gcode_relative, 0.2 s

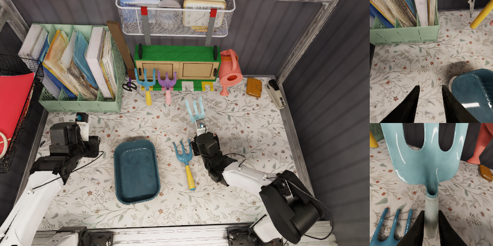R 384 -130 88, 84 7 -54, 19 -97 17, 23. L 339 289 149, 64 -6 -77, -9 -100 0, 44. Camera 12 -1 908, 46 -7 -89, -4 -100 5

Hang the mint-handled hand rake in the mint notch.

T1 G91 G1 X15.7 Y11.9 Z3.2 A1.7 B-5.0 C-1.2 S0.3
T2 G91 G1 X0.0 Y0.0 Z0.0 A0.0 B0.0 C0.0 S44.2
